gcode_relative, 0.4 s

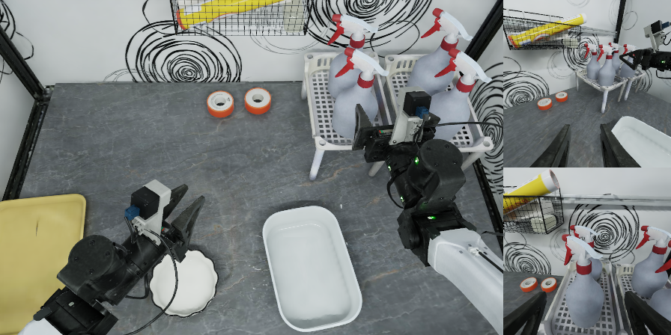R 447 -247 284, 99 13 -4, 13 -99 -1, 89. L 284 94 265, 80 -59 -4, -59 -80 4, 34. Camera 6 1 845, 50 -1 -87, -2 -100 0

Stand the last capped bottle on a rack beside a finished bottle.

T1 G91 G1 X-7.9 Y-0.8 Z0.1 A0.0 B-0.2 C-0.1 S90.0
T2 G91 G1 X0.0 Y0.0 Z0.0 A0.0 B0.0 C0.0 S34.0
